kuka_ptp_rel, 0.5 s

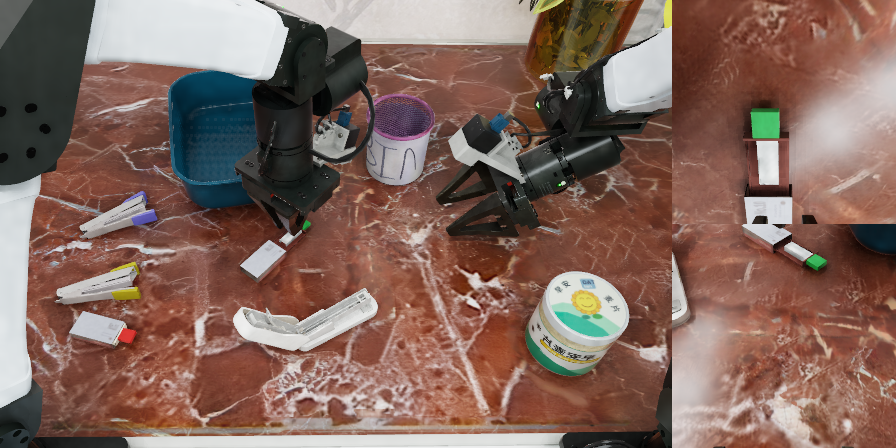R joints 5 113 59 -37 -58 -91, 300 -136 49, -9 84 -53, 100 9 -1, 50. L joints -41 115 84 -59 0 -2, 281 62 51, 0 0 -100, -63 -78 0, 15. Camera -164 24 571, 65 -2 -76, -1 -100 2

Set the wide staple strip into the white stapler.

R: GRIP(49.5)
L: PTP_REL {A1 -0.05, A2 0.25, A3 0.36, A4 -0.34, A5 -0.04, A6 -0.05}
L: GRIP(14.6)
